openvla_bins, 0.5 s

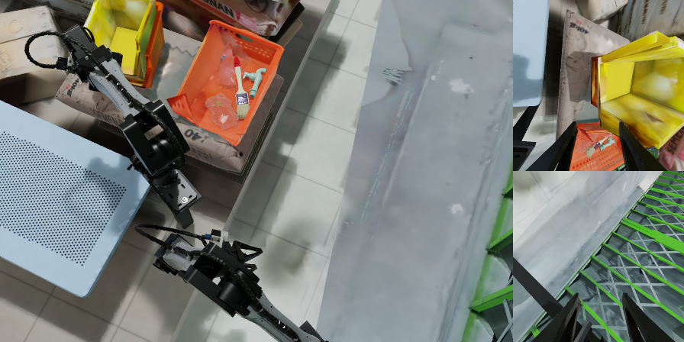R -4 227 1354, 87 -6 48, 25 -79 -55, 55. L -373 -252 1356, -8 -14 99, 18 -98 -13, 56. Camera 1429, 0 -36 -93

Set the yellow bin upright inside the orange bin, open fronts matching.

done
